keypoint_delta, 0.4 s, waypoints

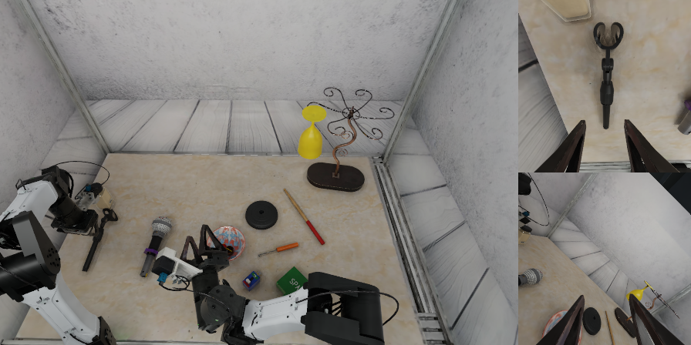R -146 613 343, -26 -16 95, 70 -71 7, 60. L -538 805 467, -3 100 7, 99 4 -11, 49. Camera 895, 0 75 66, 100 1 0

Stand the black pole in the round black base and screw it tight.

R500500500497503500503497500 L500492504504500512495497514
